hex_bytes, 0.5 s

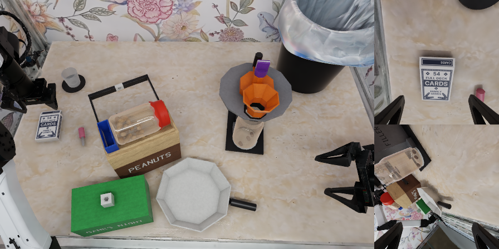R 306 589 206, -73 62 29, 35 70 -62, 92. L -444 628 433, -3 100 1, 99 3 13, 86. Camera 710, -2 86 51, 100 2 0

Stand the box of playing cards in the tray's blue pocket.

80080080080080080005280580180A7F87F5809180
